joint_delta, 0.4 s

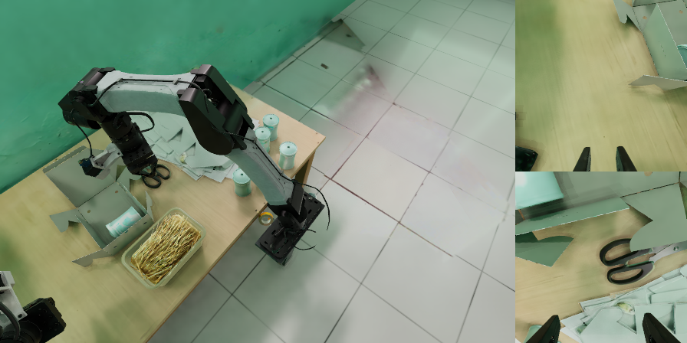R joints 24 122 112 -83 3 -50, 371 -139 117, -3 -5 -100, 96 -28 -1, 69. L joints -18 53 32 -27 1 -2, 257 201 112, 62 -23 -75, -30 -95 4, 22. Camera -116 4 711, 35 -43 -83, -78 -63 0

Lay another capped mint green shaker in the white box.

R277395370505376377501
